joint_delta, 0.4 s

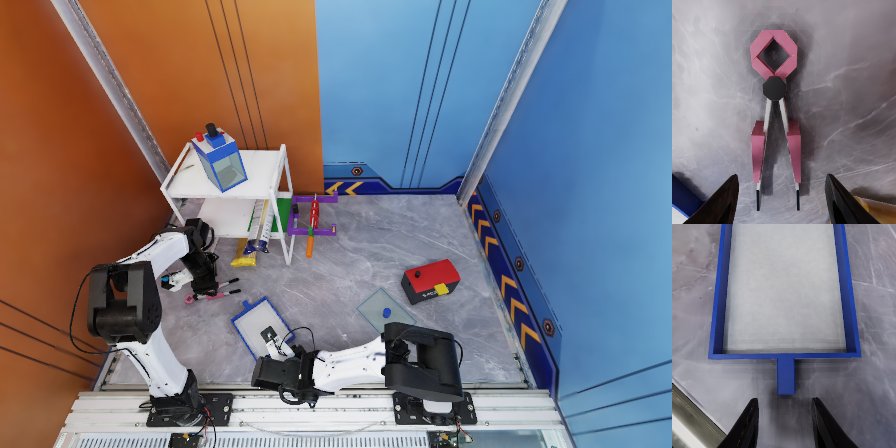R joints 85 103 56 -15 26 39, 112 81 34, 48 37 -80, 63 -77 2, 37. L joints 4 106 73 -56 1 -104, 332 327 48, 1 0 -100, 95 32 1, 62. Camera -125 -63 879, 64 0 -76, -1 -100 -1

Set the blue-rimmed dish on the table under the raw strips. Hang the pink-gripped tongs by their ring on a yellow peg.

R480532503553486480499 L500513461552501501501
